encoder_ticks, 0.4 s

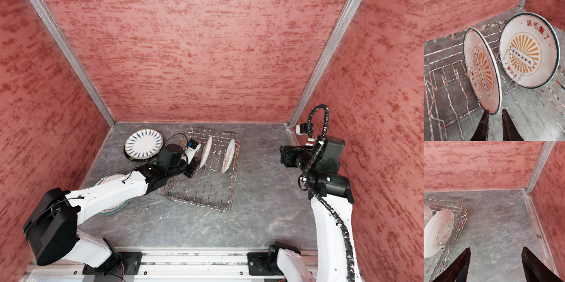R joints -16 61 65 -37 -13 -7, 326 -354 295, 85 -1 -53, -1 -100 0, 59. L joints -40 91 59 -1 1 -2, 357 1 163, 62 -55 -56, -64 -76 3, 17. Camera -53 -61 799, 63 -1 -77, 0 -100 1
1869,2737,2790,1622,1895,1967,59,1595,3089,2724,2038,2061,2029,17

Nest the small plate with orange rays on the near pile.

1869,2737,2790,1622,1895,1967,60,1593,3092,2728,2041,2071,2029,16
